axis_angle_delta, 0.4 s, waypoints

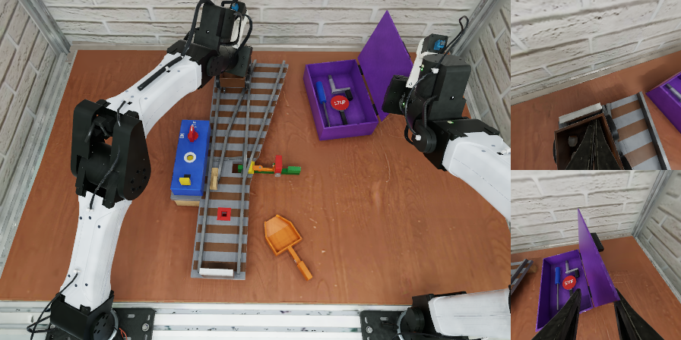R 460 -303 180, 86 -14 -49, -17 -98 -1, 44. L 611 50 110, 72 -27 -64, -35 -94 1, 0. Camera -6 6 716, 44 0 -90, 1 -100 0

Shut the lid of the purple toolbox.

right position: 0.1 5.5 -0.2; rotation: -0.88 0.10 0.47 15.9; gripper: 3.6
left position: -2.6 0.3 1.8; rotation: 0.33 0.94 -0.04 1.6
